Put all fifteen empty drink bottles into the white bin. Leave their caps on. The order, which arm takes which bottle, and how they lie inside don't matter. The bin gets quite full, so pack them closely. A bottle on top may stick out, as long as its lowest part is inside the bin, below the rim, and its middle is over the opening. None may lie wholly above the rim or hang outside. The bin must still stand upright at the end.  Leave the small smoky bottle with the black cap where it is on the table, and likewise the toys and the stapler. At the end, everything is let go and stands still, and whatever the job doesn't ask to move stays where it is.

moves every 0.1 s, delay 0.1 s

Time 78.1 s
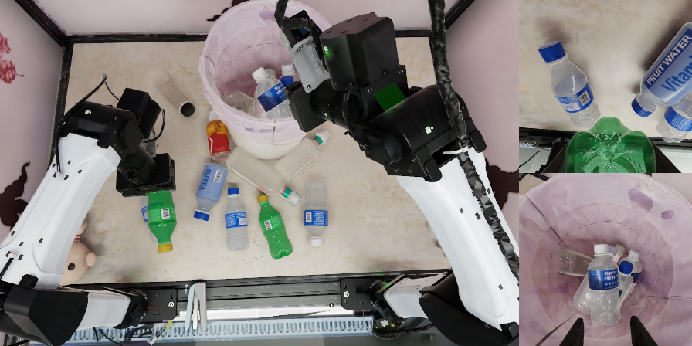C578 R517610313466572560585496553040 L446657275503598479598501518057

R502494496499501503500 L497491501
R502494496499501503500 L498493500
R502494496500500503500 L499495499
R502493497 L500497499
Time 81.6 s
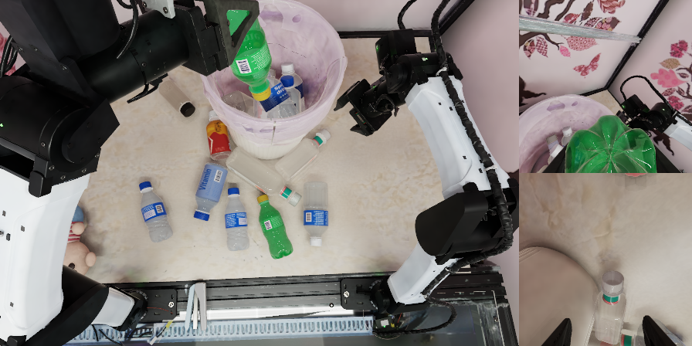C578 R553663321472595509566526430061 L500578324570527566571458443057

R496511487491500500500 L524508520506503499490
R497511487492500500500 L514493512508502497490
R497511487492500500500 L509486508509502497490
R497511487492500499500 L508487507508501497490
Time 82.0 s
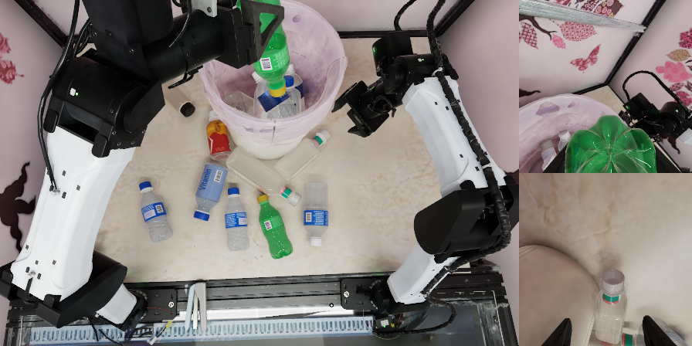C578 R553664321471595508566526429061 L504583327571529564570458442057

R498510489493499499500 L508488507508501497490
R499508491494499499500 L508492508507501497490
R500504494496500500500 L507494508506501498490
R501501497 L506498507504501498490
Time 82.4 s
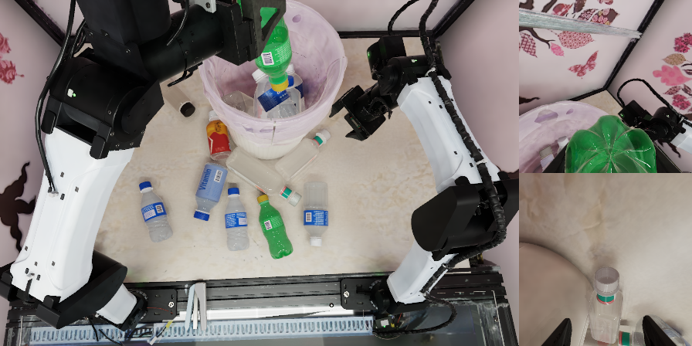C578 R552666319471596503566522428061 L504580328571525565569460440057

L505502505
L503502503
L502502501
L501502500
